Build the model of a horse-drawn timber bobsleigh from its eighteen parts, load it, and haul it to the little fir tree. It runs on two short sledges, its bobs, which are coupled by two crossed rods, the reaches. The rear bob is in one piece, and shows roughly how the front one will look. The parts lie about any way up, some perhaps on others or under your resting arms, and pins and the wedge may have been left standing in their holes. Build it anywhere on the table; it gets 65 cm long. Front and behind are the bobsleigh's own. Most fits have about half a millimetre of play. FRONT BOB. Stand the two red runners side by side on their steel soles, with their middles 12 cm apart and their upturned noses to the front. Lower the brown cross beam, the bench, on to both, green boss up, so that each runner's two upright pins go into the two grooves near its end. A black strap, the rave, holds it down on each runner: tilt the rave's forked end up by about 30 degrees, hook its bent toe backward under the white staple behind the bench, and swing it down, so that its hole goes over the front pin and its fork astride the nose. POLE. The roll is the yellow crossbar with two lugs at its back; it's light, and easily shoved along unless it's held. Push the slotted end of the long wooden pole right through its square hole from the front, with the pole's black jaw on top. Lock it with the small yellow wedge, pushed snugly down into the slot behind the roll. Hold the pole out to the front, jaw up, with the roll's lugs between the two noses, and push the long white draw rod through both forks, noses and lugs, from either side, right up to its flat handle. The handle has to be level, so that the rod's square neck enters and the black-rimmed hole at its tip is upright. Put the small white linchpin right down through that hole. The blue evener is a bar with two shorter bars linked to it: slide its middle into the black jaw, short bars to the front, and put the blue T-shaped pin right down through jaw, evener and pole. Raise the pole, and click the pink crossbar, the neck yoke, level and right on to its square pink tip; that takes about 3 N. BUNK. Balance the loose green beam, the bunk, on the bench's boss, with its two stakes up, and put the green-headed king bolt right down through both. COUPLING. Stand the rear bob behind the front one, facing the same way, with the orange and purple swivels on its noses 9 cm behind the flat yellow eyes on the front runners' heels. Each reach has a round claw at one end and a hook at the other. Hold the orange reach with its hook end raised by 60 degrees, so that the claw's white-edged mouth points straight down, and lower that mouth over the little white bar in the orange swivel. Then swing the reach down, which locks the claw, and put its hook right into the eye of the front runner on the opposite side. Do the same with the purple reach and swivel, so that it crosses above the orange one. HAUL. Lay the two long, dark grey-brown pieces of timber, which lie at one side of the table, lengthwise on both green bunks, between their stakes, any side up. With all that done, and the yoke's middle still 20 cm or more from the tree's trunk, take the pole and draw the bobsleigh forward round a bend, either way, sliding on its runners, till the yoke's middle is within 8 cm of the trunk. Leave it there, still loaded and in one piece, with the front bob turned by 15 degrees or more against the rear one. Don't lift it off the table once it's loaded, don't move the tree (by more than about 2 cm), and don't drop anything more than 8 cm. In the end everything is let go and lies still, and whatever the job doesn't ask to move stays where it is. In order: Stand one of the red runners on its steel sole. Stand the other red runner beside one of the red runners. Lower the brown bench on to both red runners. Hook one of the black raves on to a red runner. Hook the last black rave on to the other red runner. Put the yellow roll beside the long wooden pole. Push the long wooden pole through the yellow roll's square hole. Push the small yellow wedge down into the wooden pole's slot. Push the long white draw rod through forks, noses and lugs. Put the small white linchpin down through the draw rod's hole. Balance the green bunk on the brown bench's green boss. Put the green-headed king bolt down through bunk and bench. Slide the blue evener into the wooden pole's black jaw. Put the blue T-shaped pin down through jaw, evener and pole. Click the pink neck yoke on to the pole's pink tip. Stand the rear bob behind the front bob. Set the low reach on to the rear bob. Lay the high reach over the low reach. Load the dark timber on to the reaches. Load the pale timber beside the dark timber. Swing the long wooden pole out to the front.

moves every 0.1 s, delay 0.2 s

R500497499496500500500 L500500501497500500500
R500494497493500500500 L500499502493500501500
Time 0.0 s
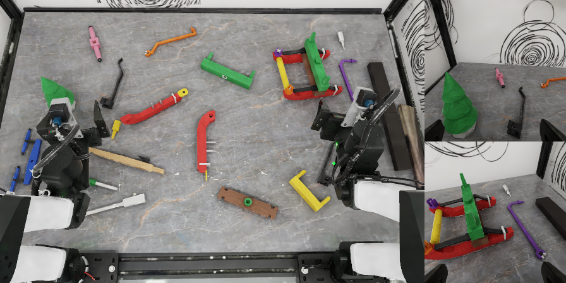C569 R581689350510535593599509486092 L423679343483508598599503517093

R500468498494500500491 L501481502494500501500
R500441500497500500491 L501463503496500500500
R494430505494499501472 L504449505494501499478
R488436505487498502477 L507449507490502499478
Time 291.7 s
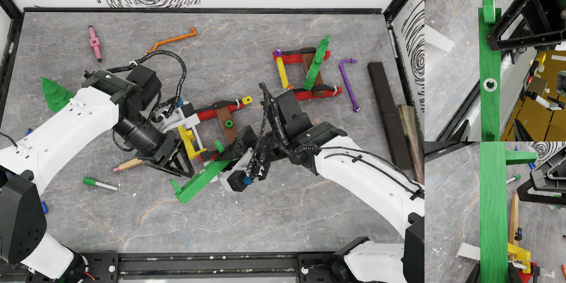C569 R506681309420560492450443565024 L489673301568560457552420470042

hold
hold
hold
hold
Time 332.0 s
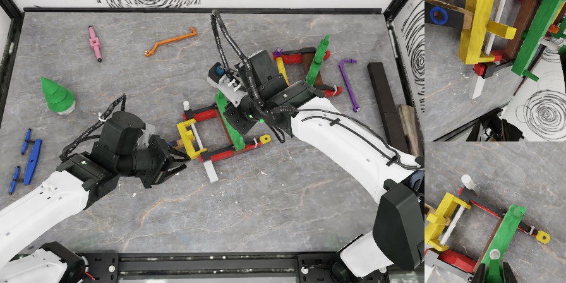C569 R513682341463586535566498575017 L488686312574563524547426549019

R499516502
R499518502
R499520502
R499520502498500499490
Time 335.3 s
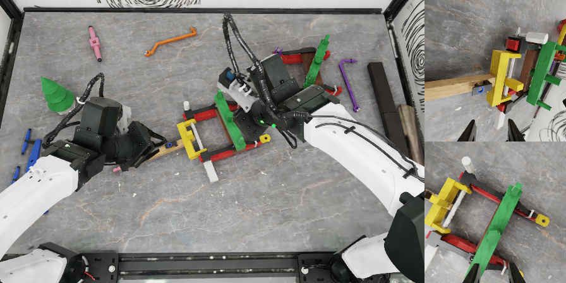C569 R521679337464587533567500574028 L469691325556574536565433536034

R580480457496508500500 L404527487496522543500
R575485449496508501500 L404525476491525541500
R561490445497507501500 L406521462484528537500
R550493446497507502500 L409518453479531534500
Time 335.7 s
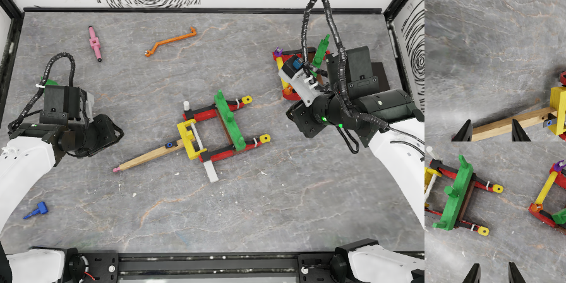C569 R549666333469586541578498562028 L440697330529588538588460526038

R532499455497504502500 L416512445475532527500
R521504463497503502500 L422509440473532522500
R508508475496500502500 L431506446475526515500
R501509484496498502500 L440504456479521509500
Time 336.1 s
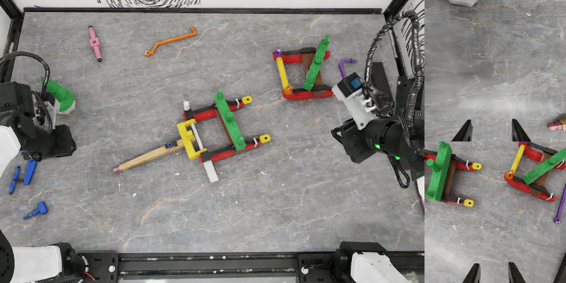C569 R567660320474584547586498552028 L410701323506597522599491510038

R497508491497497502500 L455503468484514504500
R497508493498498502500 L467503476488510502500
R497508494498498501500 L485503481490507500500
R498508494 L497503483491506499500
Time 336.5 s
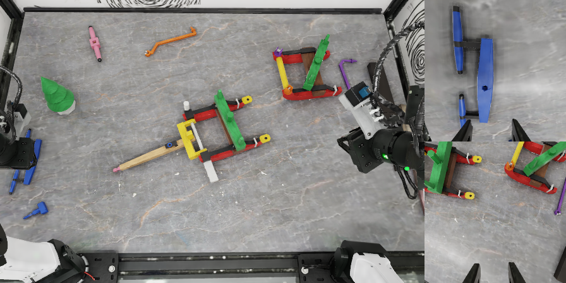C569 R569660316474585546586499551028 L389701315498600510600502497038

R498505496 L504503483491504499500
R498502498 L505502483492503499500
R499500499 L505502484492501499500
L505502484492501499500
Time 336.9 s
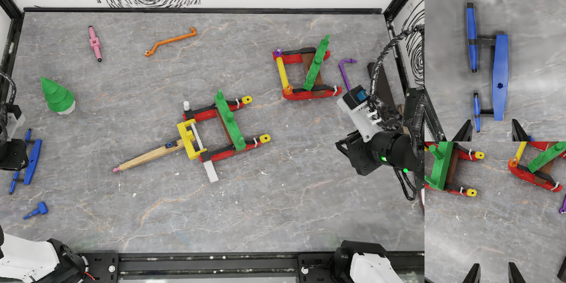C569 R569662315473586544585500553028 L386701315498600508600503492038

L505502486493501499500
L504502490495500499500
L502502494497500499500
L501502497
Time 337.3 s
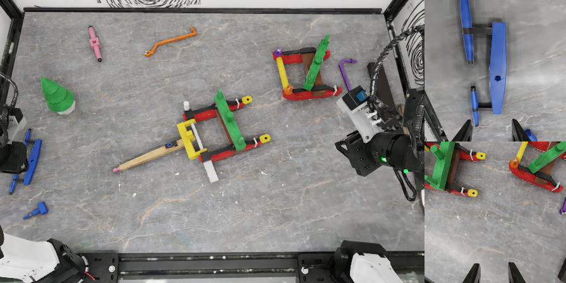C569 R568662315472585544585500553028 L386701312498600504600502491038

L501502499
hold
hold
hold
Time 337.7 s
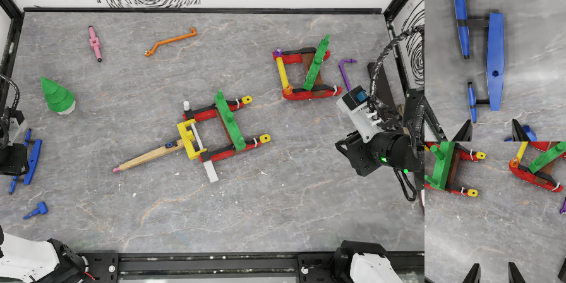C569 R568662315472585544585500553028 L387702311499600501600501491038

L501509503502500500500
L501517506503500501500
L502526504
L502529504
L501524504502500500500
L500519505
L499511506503500501500
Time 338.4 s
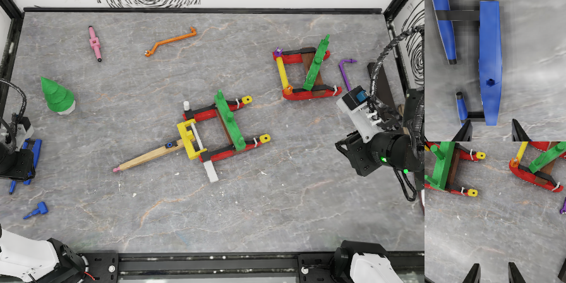C569 R568662315472585544585500553028 L388709310499600500600501491038

L500507505
L500503505502500500493
L501502504502500500493
L502502503
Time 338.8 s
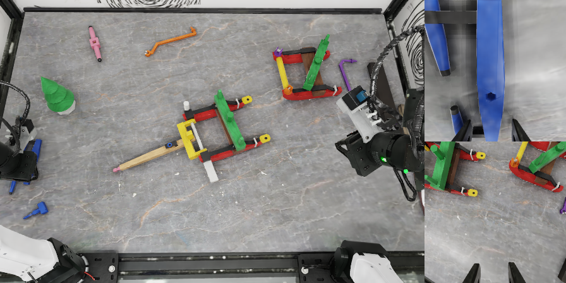C569 R568662315472585544585500553028 L388712310499600501600501491037

L501501503
L502501502
L502501501
L502501501501500499494
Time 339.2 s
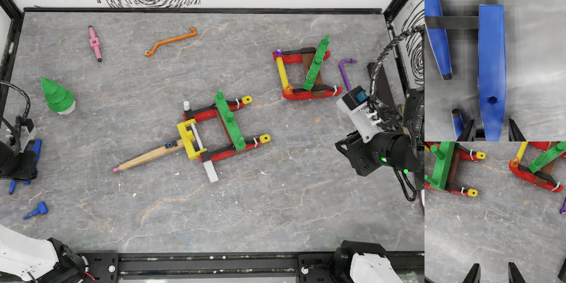C569 R568662315472585544585500553028 L387713311498600502600502490032

L501500501501500499494
hold
hold
hold
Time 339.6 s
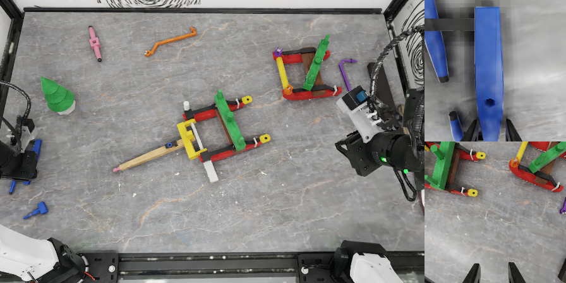C569 R568662315472585544585500553028 L388713311499600503600501490026

hold
L500499499500500500483
L500499499500500500483
L500499499500500500491
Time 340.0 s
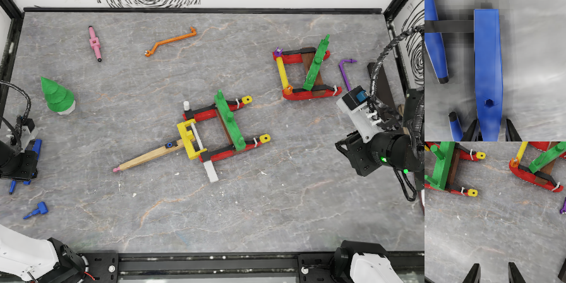C569 R568662315472585544585500553028 L388713311499600503600501490022

L500499499500500500492
L500500499500500500492
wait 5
R494501506500492499500 L502487495498497499490
R488501512500484498500 L504475491496495498490
R478503525500472497500 L525469488490492499490
R468502536501463497500 L542468488486490501490
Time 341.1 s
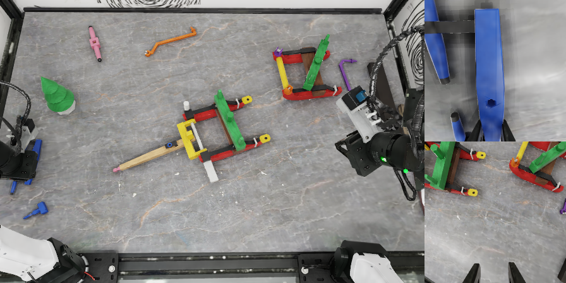C569 R568662315472586543584500555028 L389712310500600502600500490018

R458506544503455499508 L560473479481488504490
R452512546504451500508 L565478467477485507490
R446519545506449503509 L562480463479480513490
R442525543507448505505 L561481463483478518490
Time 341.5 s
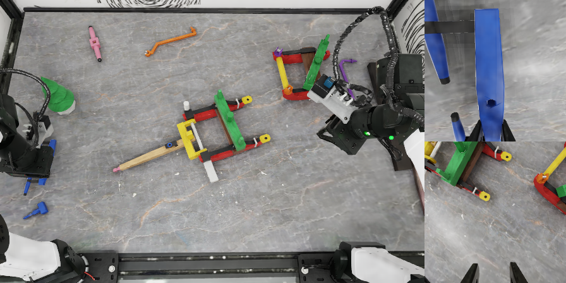C569 R560668325463589525560503580032 L403705308500600491600499493018

R439534536507449507500 L568487481494476516490
R438539531506451509500 L574492498505474512490
R439544524506455510500 L577496520514472503490
R441546519505459511500 L579497537520471494490
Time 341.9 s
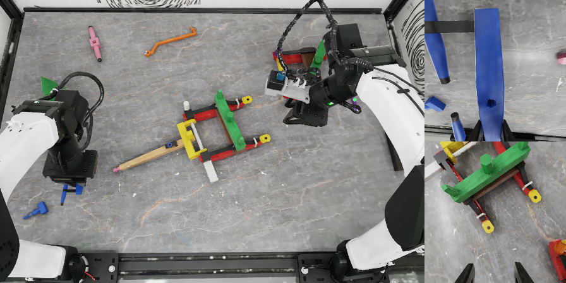C569 R543680339453588503514504599039 L428701302491597479600510501018

R450544509504468510500 L580497547521472487490
R458539503503476509500 L582498546518475482490
R471529497502485507500 L577497538514480481490
R479521496501492506500 L572496532512485482490
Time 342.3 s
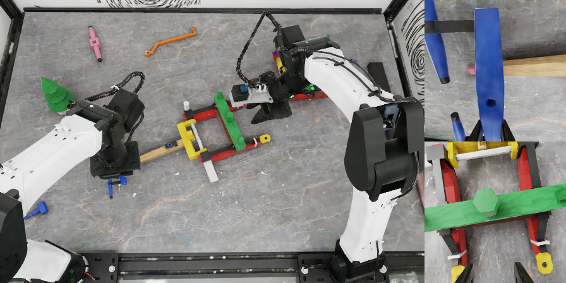C569 R526697345450585486475502597039 L452700309498600494598503520018

R487511497500496505500 L549504523508489487490
R492508495498498503500 L530513515504491492490
R494506494497498502500 L514513511502493496490
R495505493496498502500 L506510508501495498490
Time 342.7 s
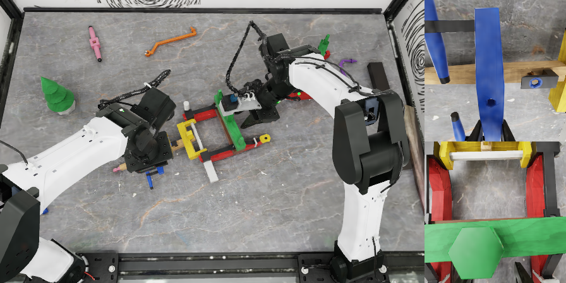C569 R521703345448584484467497594039 L471701315513599505594486530018

R496506492496498502500 L504505506501496499490
R496505492496498502500 L503503506
R497504492496499501500 L502503504
R498502494497499501500 L501503504
